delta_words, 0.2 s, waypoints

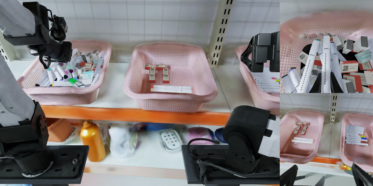R 258 191 352, -2 54 84, 100 1 2, 92. L -274 335 635, 6 66 75, 99 2 -10, 13. Camera 425, -1 62 78, 100 2 0

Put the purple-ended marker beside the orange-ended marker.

R right 0 tipaway 0 open 1 L right 10 up 15 near 12 tipaway 3 cw 2 tipright 2 close 8
